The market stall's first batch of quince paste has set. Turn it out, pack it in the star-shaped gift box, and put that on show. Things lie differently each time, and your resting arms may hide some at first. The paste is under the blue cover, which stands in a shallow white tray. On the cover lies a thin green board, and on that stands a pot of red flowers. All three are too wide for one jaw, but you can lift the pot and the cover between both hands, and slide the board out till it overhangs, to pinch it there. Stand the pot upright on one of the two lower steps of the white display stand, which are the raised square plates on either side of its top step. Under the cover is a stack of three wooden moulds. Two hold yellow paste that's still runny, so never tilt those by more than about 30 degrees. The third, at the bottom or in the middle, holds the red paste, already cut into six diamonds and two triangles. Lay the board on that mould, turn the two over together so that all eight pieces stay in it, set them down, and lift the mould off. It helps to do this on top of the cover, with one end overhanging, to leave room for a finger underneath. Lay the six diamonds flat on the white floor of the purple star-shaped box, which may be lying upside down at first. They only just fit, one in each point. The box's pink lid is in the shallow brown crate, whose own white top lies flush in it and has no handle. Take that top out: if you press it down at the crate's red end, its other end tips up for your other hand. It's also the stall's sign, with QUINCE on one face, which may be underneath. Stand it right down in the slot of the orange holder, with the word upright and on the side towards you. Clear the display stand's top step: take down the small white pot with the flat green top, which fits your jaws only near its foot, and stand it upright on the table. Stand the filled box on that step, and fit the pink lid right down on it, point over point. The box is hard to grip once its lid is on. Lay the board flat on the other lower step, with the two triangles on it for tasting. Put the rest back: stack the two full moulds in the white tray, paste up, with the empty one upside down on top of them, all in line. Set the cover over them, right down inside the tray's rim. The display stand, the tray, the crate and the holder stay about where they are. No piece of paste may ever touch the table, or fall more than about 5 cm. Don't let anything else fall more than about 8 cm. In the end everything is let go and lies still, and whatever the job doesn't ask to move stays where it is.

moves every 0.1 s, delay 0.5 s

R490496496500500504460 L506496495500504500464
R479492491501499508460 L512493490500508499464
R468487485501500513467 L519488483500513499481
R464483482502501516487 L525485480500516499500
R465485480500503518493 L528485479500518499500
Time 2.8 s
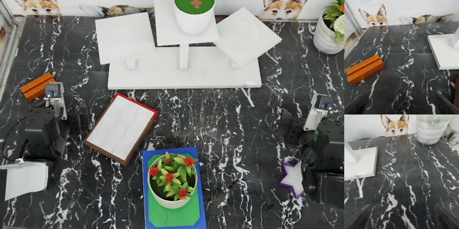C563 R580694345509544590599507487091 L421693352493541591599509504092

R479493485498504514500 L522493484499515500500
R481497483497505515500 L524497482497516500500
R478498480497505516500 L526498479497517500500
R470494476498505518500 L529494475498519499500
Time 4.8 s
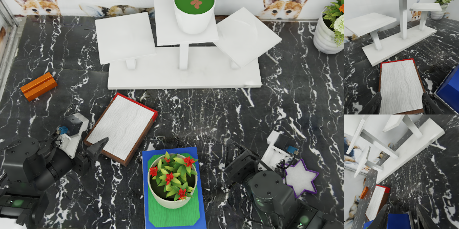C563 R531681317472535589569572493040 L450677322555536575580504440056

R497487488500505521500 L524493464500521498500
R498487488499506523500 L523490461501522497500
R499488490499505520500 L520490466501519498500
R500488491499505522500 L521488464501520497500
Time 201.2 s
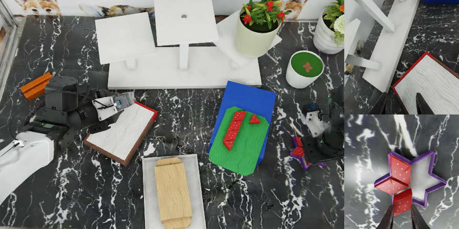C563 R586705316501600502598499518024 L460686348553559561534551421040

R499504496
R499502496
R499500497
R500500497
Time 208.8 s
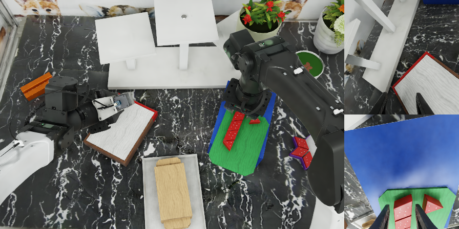C563 R537688339501600500590500457037 L460686348553559561534551421040

R500499501500500500494
R500499501500499500494
R500499501500500500494
R500499501500500500504
hold
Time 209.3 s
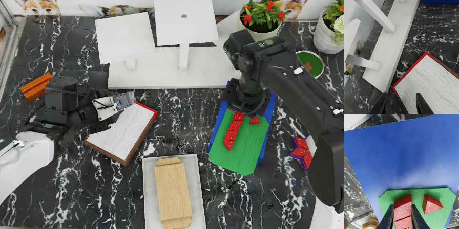C563 R537688339500600500590500457024 L460686348553559561534551421040

hold
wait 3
R502497501501500500500
R504494503503500501500
R504486503505500502500
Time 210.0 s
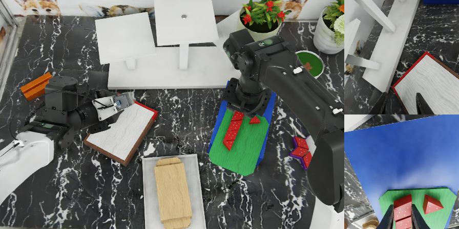C563 R538688340500600500590500457024 L460686348553559561534551421040

R502478502507500503500
R506472500508502503500
R510466498510505504500
R521469494508513504500
R530477490505520503500
R535488487502525502500
R535493485500527502500
R533495485500528502500
R533495486501528502500
R532496486501528502500
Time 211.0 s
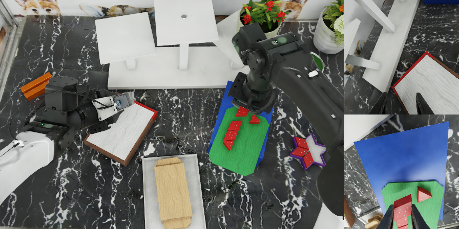C563 R541681340498600507587505452024 L460686348553559561534551421040

R532497487502528502500
R531500488502528502500
R530501489502528502500
R530503489503528502500
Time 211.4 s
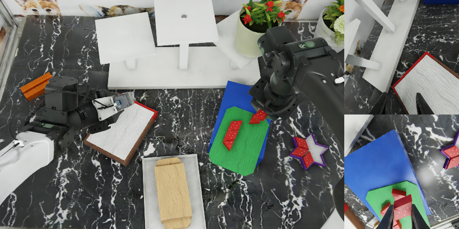C563 R552680336499600506572505431024 L460686348553559561534551421040

R530505490503528502500
R531507489503528501500
R531508490503528501500
R531511489503528501500
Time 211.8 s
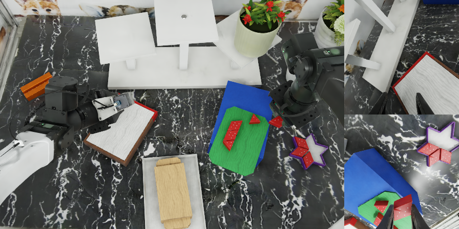C563 R562681331500600504550503413024 L460686348553559561534551421040

R531513489503528500500
R532517487503528500500
R531519487504526499500
R522513491504519499500
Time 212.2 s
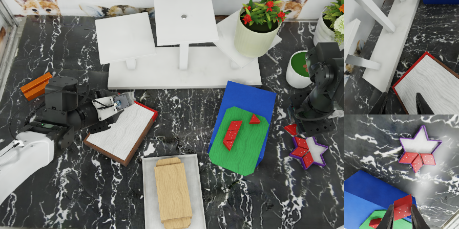C563 R572684327499600502523502403024 L460686348553559561534551421040

R519512494505516498500
R517510497505514498500
R517512494504514498500
R515509495503511498500
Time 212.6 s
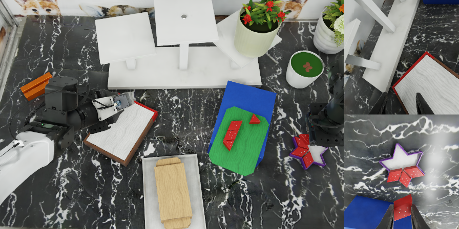C563 R583691322499600500492500400024 L460686348553559561534551421040

R510509497503507498500
R507509499503505498500
R506510498503504498500
R505510498502503498500
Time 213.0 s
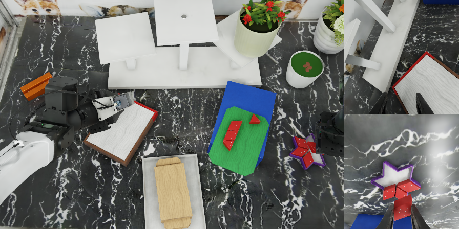C563 R588696319499600500478500402024 L460686348553559561534551421040

R505510498502503498500
R505510498502503498500
R506511497501503498500
R505509496500503498500
